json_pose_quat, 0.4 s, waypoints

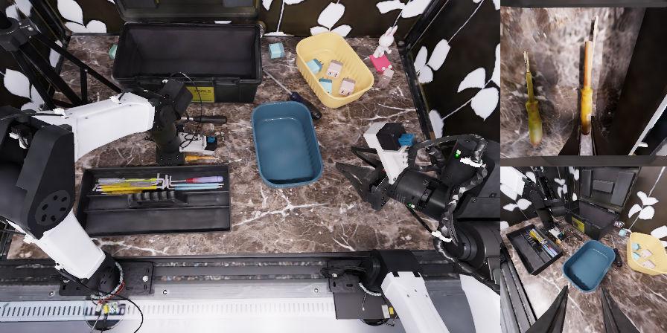R 198 -200 244, 63 62 -46, 71 -70 2, 44. L 303 174 13, 1 0 -100, -100 -8 -1, 12. Camera 0 0 700, 38 -3 -93, -1 -100 3
{"right": {"position": [0.198, -0.200, 0.244], "rotation": [0.193, -0.787, -0.332, -0.482], "gripper": 0.044}, "left": {"position": [0.303, 0.174, 0.013], "rotation": [0.005, -0.734, 0.680, -0.002], "gripper": 0.012}}

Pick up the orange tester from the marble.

{"right": {"position": [0.209, -0.181, 0.251], "rotation": [0.236, -0.768, -0.338, -0.489]}, "left": {"position": [0.306, 0.167, 0.046], "rotation": [-0.013, -0.756, 0.653, -0.044], "gripper": 0.000}}
